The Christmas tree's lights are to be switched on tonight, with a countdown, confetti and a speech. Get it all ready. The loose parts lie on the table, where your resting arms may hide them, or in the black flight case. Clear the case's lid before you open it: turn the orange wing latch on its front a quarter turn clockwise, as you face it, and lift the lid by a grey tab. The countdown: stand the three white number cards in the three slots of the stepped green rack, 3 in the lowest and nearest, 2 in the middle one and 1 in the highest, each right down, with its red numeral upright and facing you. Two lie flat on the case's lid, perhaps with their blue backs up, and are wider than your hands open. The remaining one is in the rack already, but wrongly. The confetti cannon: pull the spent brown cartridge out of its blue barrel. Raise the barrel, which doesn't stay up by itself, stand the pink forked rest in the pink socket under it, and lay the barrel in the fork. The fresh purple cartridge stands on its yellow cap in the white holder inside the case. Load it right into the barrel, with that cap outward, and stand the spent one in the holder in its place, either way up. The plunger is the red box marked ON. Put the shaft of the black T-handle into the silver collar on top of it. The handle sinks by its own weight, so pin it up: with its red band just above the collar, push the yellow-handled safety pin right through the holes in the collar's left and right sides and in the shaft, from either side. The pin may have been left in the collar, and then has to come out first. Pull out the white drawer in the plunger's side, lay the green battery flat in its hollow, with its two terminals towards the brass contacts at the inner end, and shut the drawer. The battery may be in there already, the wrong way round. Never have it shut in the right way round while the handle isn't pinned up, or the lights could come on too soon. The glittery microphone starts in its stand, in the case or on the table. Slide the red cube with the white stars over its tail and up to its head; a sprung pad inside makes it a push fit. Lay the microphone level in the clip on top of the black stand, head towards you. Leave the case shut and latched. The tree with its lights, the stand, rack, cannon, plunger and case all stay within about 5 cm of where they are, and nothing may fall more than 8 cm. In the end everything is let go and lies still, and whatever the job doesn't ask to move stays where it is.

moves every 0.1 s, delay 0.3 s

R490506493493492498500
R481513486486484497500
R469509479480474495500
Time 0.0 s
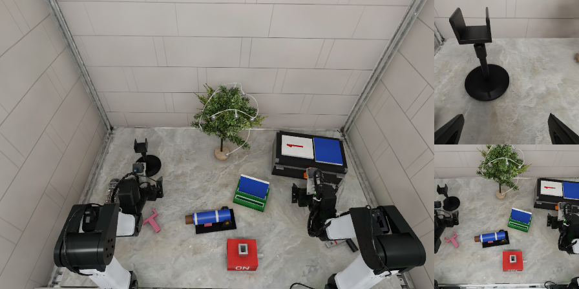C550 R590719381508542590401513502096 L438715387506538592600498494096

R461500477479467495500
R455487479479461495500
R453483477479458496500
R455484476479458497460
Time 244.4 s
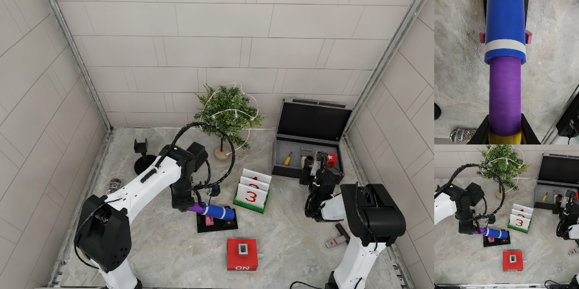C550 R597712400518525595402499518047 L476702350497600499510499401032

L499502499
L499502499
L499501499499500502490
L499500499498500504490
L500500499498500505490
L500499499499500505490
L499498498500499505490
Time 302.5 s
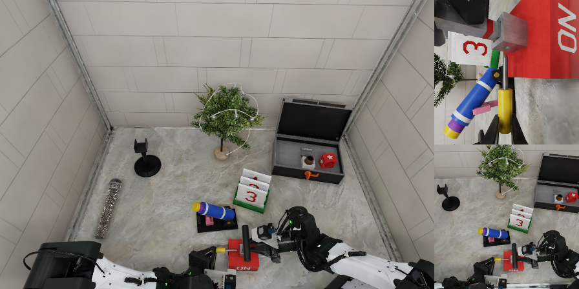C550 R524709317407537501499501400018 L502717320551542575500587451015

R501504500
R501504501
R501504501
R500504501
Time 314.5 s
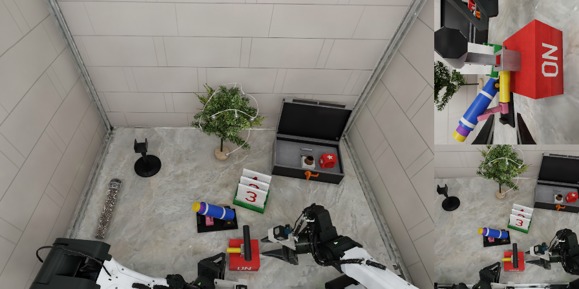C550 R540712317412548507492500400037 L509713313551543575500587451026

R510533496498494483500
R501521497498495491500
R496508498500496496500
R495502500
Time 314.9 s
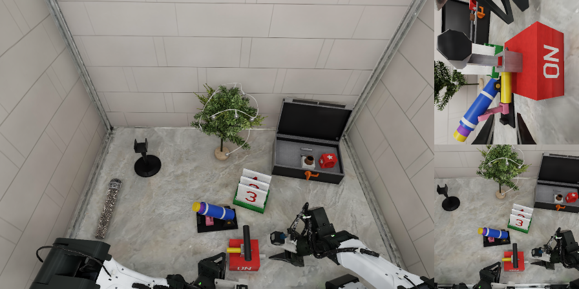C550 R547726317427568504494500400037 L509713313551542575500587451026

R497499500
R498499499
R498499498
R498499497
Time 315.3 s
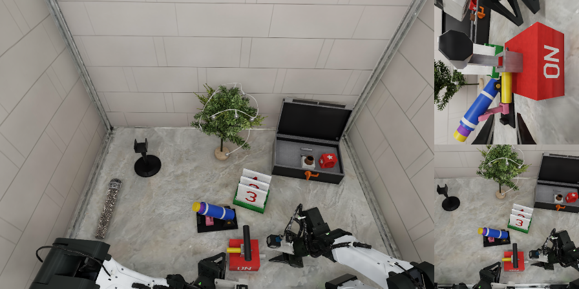C550 R546728317429570503497501400037 L509712313551542575500587451026

R498499497
R498499498
hold
hold
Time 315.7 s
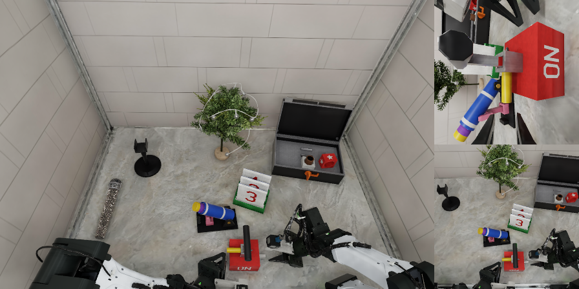C550 R546728316429571502498501400037 L509712313551542575500587451026

R500498501
hold
hold
hold
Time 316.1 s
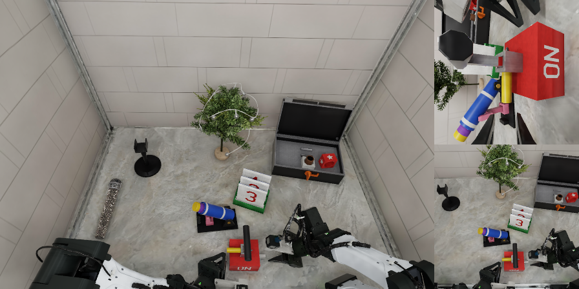C550 R546728317429571502498501400037 L509712313551542575500587451026

hold
hold
R496501502501501501500
R493503504
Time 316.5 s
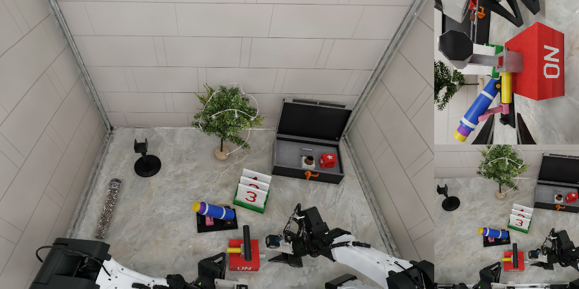C550 R546728316429571502498500400037 L509712313551542575500587451026

R492506503
R492508501
R493509500
R495510499501501500500
R498511497
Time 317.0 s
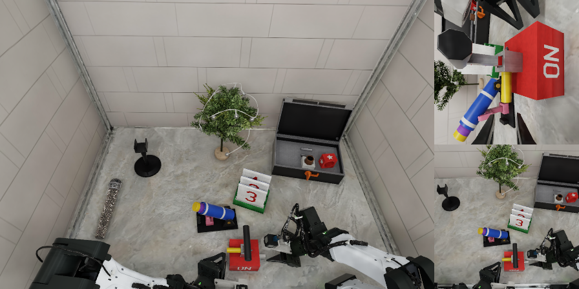C550 R544729317429570501498499400037 L509713313551542575500587451026

R499509498
R499508498
R500508498
R500509497
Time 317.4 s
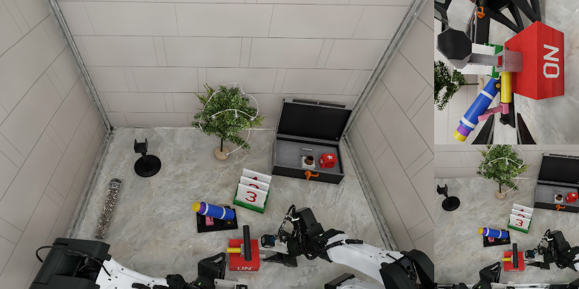C550 R542730317428570501498500400037 L509713313551542575500587451026

R500509497
R500509497
R500509497
R500509496500500499500
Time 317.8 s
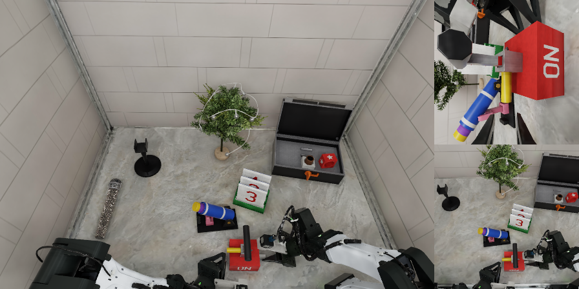C550 R541730317428569502498500400037 L509713313551542575500587451026

R500510495
R501509495
R501507496
R502506497
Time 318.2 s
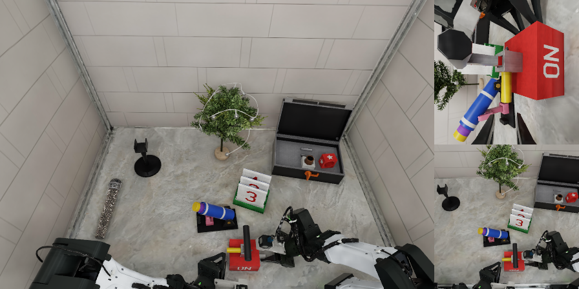C550 R540731317428569501498500400037 L509713313551542575500587451026

R502506497
R502506497
R503506496
R502505497
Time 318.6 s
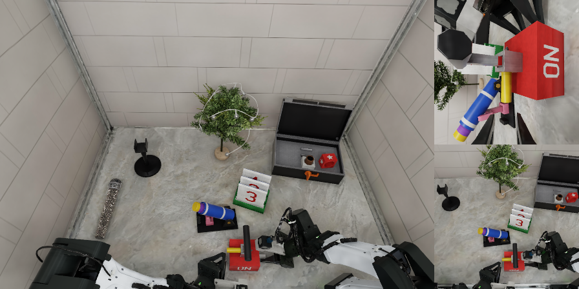C550 R540732317428569501498500400037 L509713313551542575500587451026

R502503498
hold
hold
hold
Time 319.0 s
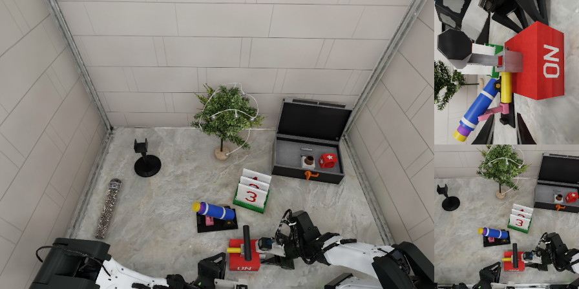C550 R540733316429570501498500400037 L509713313551542575500587451026

hold
R500500500499500500463
R500500500499500500463
R500500500499500500483
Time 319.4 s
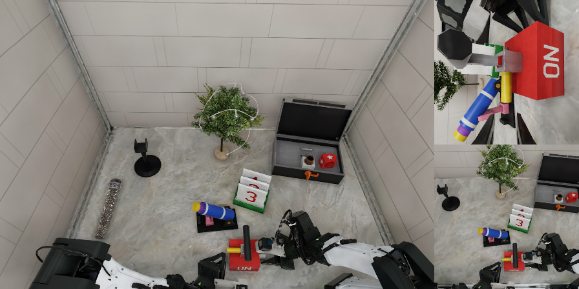C550 R541733316429570502498500400037 L509713313551542575500587451026

R500500500499499500493
R500500500499500500492
R500500500499500500492
R502500499
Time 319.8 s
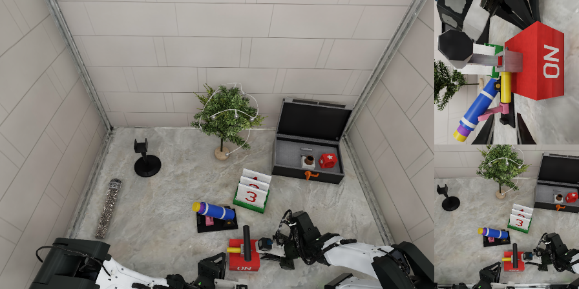C550 R541733316429570502498500400009 L509713313551542575500587451026

R504500499
R505500499
R505499499
R505499499
R506499499500499500492
R507499498
R508499498
R509499498
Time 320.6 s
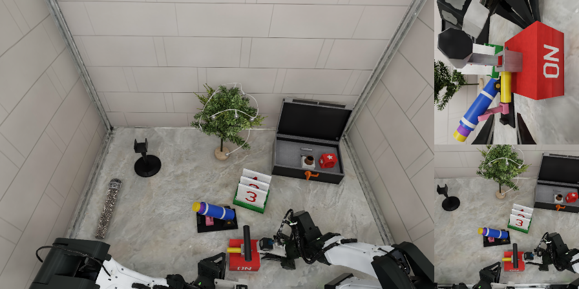C550 R542733316428570501498500400009 L509713313551542575500587451026

R509499498
R509499498
R509499498
R509499498
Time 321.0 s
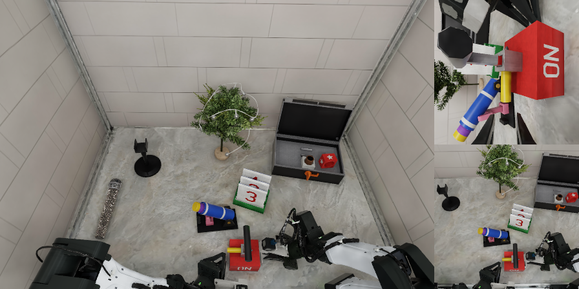C550 R544733316428570501498500400009 L509713313551542575500587451026

R509499498
R509499498
R509499498
R510499498
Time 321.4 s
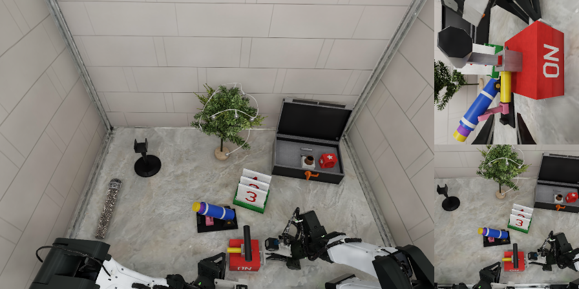C550 R546733316428569501498500400009 L509713313551542575500587451026

R510499498
R509499498
R509499498
R509499499
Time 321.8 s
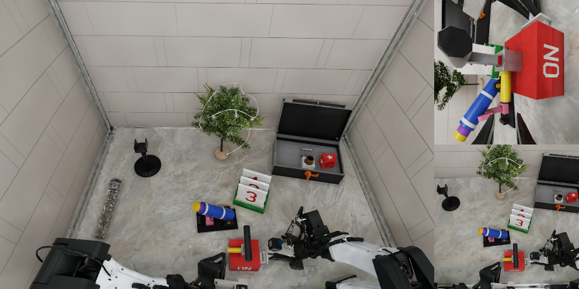C550 R548733316428569501498500400009 L509713313551542575500587451026

R509499499
R509499499
R508500499
R508500499
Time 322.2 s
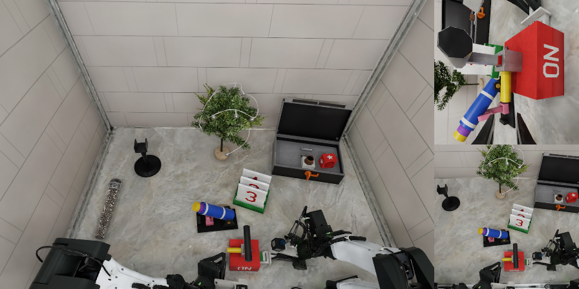C550 R551733316428570501498500400009 L509713313551542575500587451026

R508499499
R509499499
R509499499
R509500499
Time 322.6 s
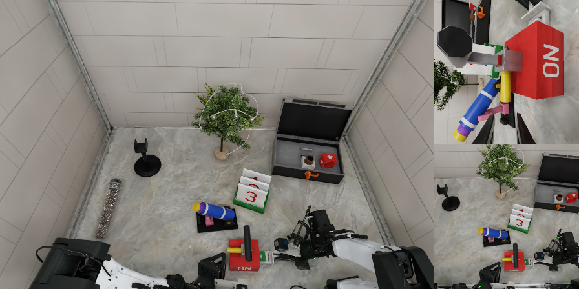C550 R553734316428569501498500400009 L509713313551542575500587451026

R509500499
R509499500
R509499501500500498492
R506499501
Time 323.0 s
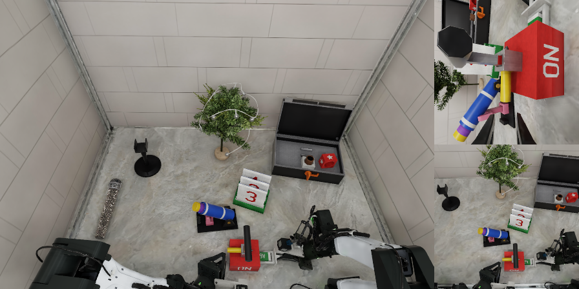C550 R555734316428569501498500400009 L509713313551542575500587451026

R504499501
R503499501
R503499501
R503499501
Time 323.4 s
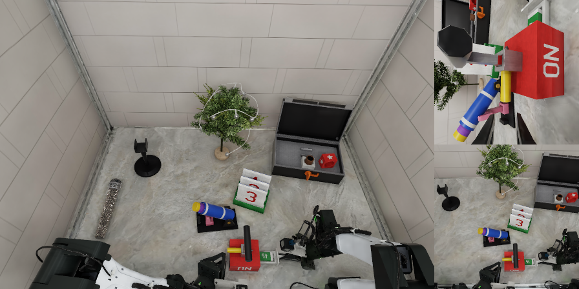C550 R557734316428569501499500400009 L509713313551542575500587451026

R503499501
R502500501
hold
hold
hold
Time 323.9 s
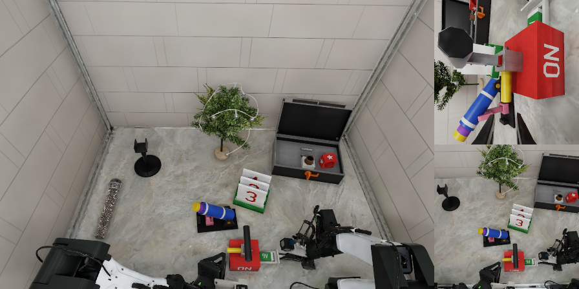C550 R557733316428570501499500400009 L509713313551542575500587451026

R501500500500500500518
R501500500500500500518
R501500500500500500515
hold
R498499500
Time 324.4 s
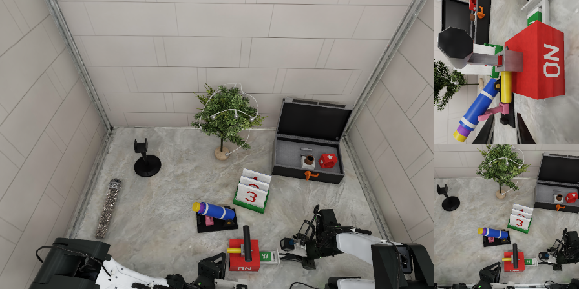C550 R558734316429570501498500400018 L509713313551542575500587451026

R498499500
R498499500
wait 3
R502496497499499501500
R506492494498498501500
R509489493
R510488492
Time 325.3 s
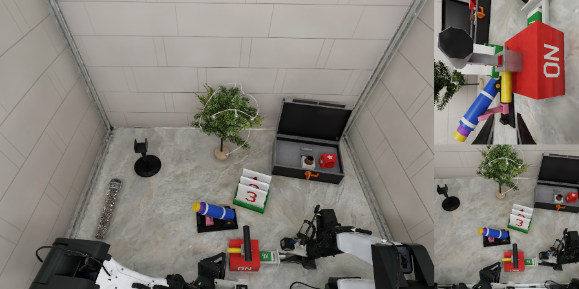C550 R558734316429571501499500400025 L509713313551542575500587451026

R510487491
R510486491
R511485494498500501513
R511484496497502500513
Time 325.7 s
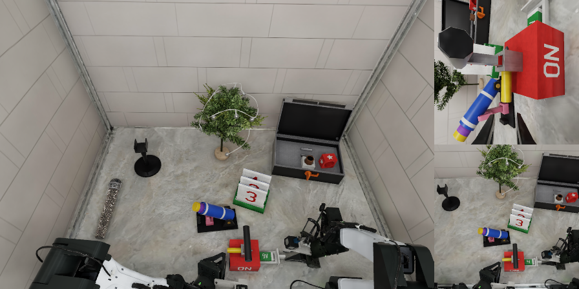C550 R561731316429571500499499400025 L509713313551542575500587451026

R500483497494504497507
R489481498491505494500
R477484498492504490500
R470488500492505487500
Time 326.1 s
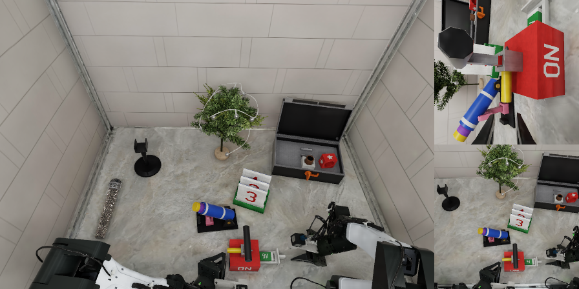C550 R565726317429570502496499400038 L509713313551542575500587451026

R472496499497506488500
R477501503503508490500
R486508504505508493500
R491515501503505495500
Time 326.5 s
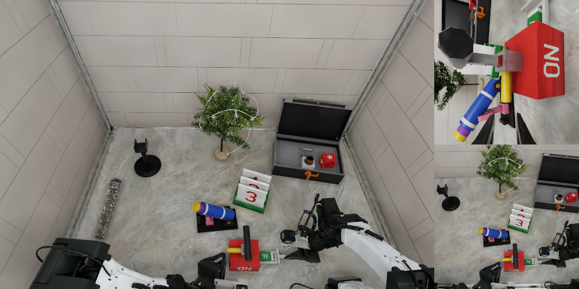C550 R554721315435576495502495400038 L509713313551542575500587451026

R497516501501505496500
R500511503501504497500
R501507504501504498500
R501506504501503498500
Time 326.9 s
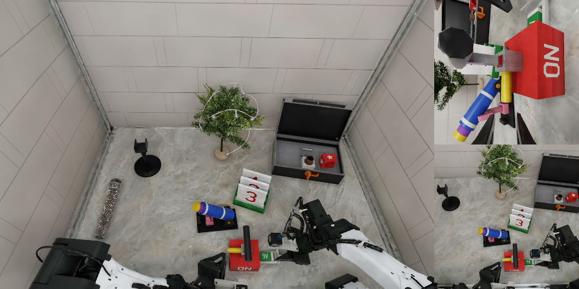C550 R550722315439579498500498400038 L509713313551542575500587451026

R502506502501502498500
R502506501
R502505500
R501503500
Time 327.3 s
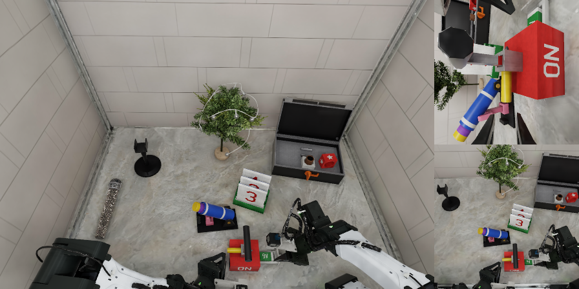C550 R550723315440580500498498400038 L509713313551542575500587451026

hold
hold
hold
hold
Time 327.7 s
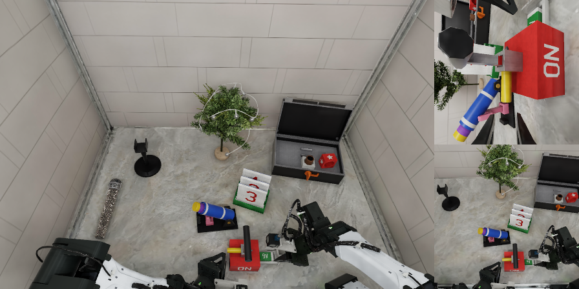C550 R550724315441581501497498400038 L509713313551542575500587451026

hold
R496502502501500501500
R493504505502501501500
R491507505
R491509505
R492509504
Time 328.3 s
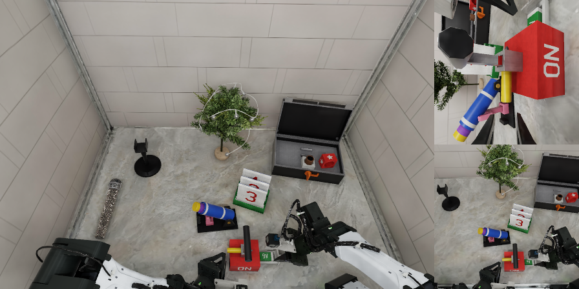C550 R549725315440580501497499400038 L509713313551542575500587451026

R493509504
R495507504
R496505503500501500500
R496504503
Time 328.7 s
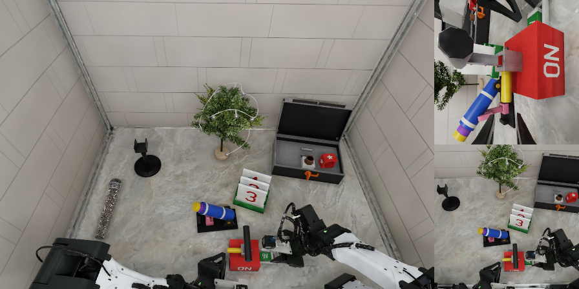C550 R547728315441580501497500400038 L509713313551542575500587451026

R496503503
R497504503
R497504503
R497505501
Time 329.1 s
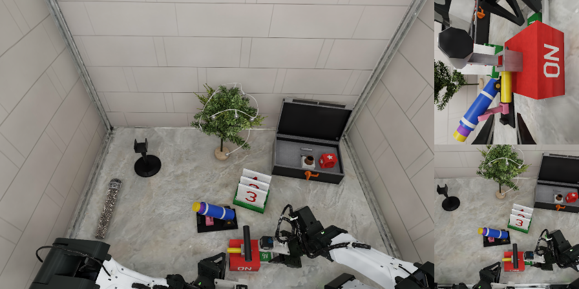C550 R546729316441580501497500400038 L509713313551542575500587451026

R497505500
R498504500
R499503501
R499501502
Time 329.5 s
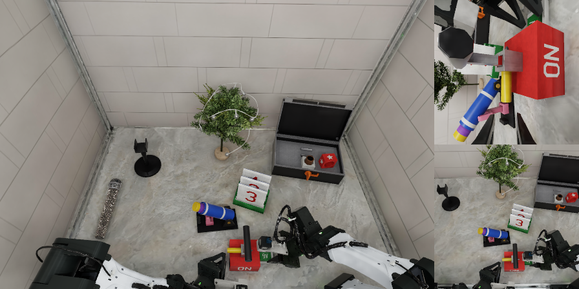C550 R545730316441580501497500400038 L509713313551542575500587451026

R499501502
R499501502
R500501502
hold
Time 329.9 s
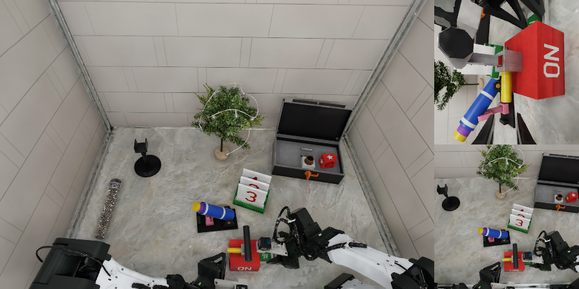C550 R545730315440580502497500400038 L509713313551542575500587451026

hold
hold
R500500501500500500472
R500499501500500500472
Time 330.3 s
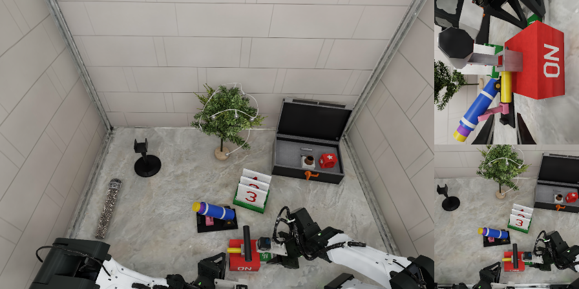C550 R545731316441580502497499400038 L509713313551542575500587451026

R500499501500500500485
R500499500500500500485
R500499500500500500485
hold
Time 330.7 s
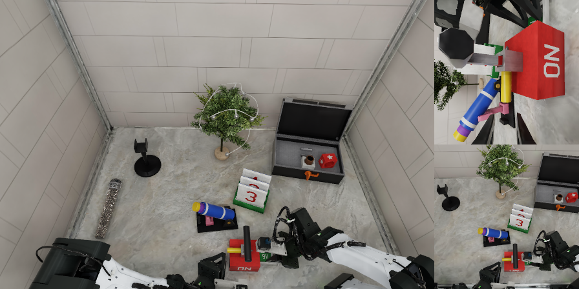C550 R545731316441580502497500400026 L509713313551542575500587451026

R500497499 L493498503497495498500
R501495499499500500490 L485496506493490496500
R501494499 L478489510489485492500
R500492500 L474482512486481488500
R499491500 L467475516484476483500
R499490500 L460472517482472481500
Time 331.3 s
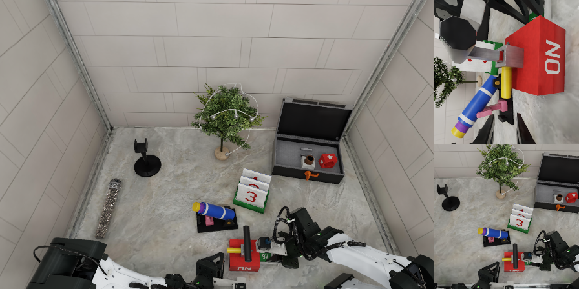C550 R545731316441581501497499400026 L506712314548544576505585447026

R499490499 L453469519481469478500
R499490499 L450467519481468477500
R500488499500499501490 L448467519482467475500
R501487499 L448467518482467475500
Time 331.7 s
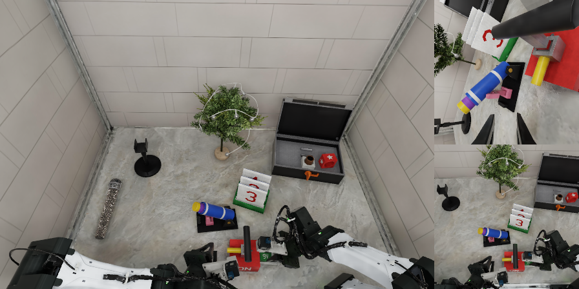C550 R545730315441581501496499400026 L498700320540547579538569439026

R502485500 L450468517483468473500
R502484500 L452468515485469472500
R504484500 L456470514486470471500
R504484500501497502490 L461472513487471470500
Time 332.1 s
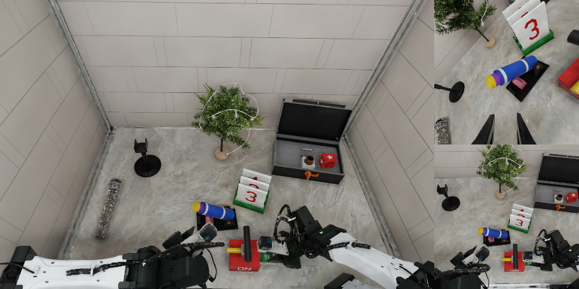C550 R546728315442582500496497400026 L484687327528551581575541449026

R506485499500497502490 L464473512489473468500
R507485497500497503490 L467474511490474466500
R508484495498498502490 L470475511492476465500
R509482493497499502490 L474474512494478463500
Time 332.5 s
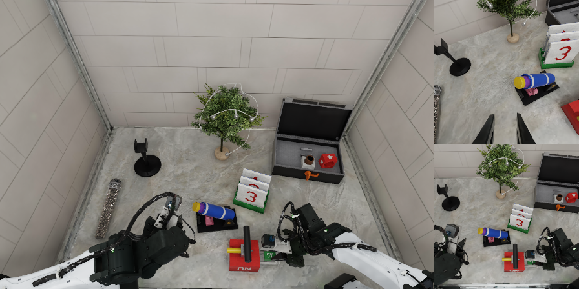C550 R548725315443582501496498400026 L470676333519552583597506475026

R505471494493502499490 L477473512498481461500
R503461495490505496490 L480470513502483459500
R494444498488510492490 L480466514508486459500
R490436499485515488490 L479462516513488460500
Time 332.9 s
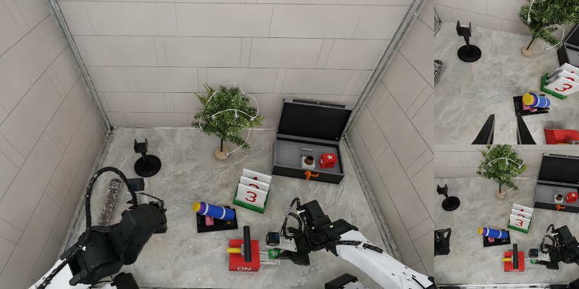C550 R552721315444583500494496400026 L457669338512552584596471505026

R479436498485520484490 L480465514516491467500
R473440498486526481490 L483472512517494475500
R462454500490531481490 L489483509513498484500
R454464505495535482490 L489488506510498490500
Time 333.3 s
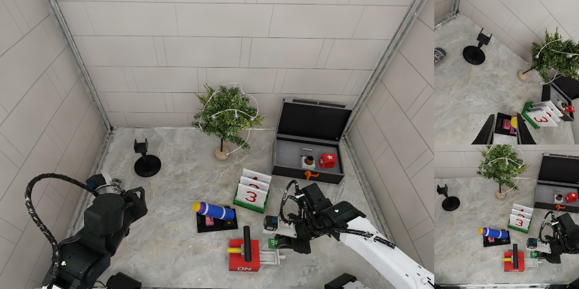C550 R546699319449586499486491401026 L444660343506540591573436523026

R444483510500539486490 L496489505507500494500
R436494515505541490490 L502491503505503497500
R432507517509542495490 L506493503504504498500
R428512520513541500490 L505495502503503499500
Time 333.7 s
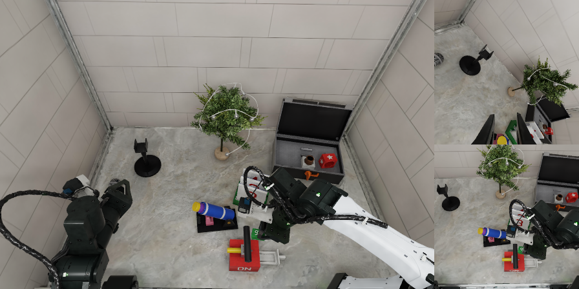C550 R528685319464593502464488407026 L437658345501532595562425524026

R427518520515540505490 L503496502503502499500
R426520520517539509490 L502496502
R427524519518537513490 L502497502
R427527518518536516490 L501497501
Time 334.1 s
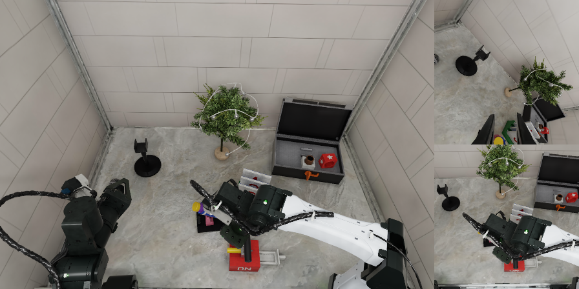C550 R506692320477596518436499423026 L439657345504530595562424521026

R431532516518533519490
R434535514517531520490
R444536512515526519490
R451535511514522517490
